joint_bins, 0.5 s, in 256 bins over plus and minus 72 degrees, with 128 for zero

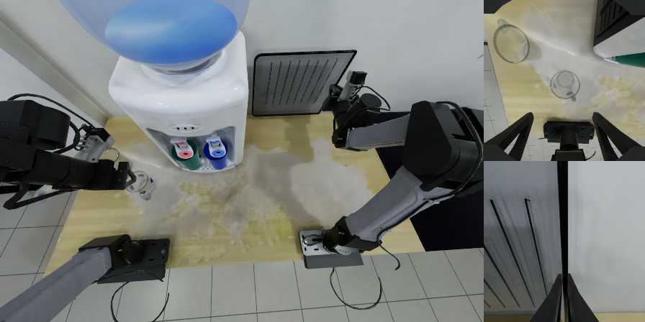R joints -13 115 51 65 -11 -3, 527 -392 175, 100 -3 1, -3 -100 4, 8. L joints 4 62 57 -74 1 4, 191 327 160, 19 2 -98, 0 -100 -2, 91. Camera 48 -3 563, 42 -5 -91, -5 -100 3

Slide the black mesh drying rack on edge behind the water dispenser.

140 126 126 129 141 127 0 128 128 128 128 128 128 254
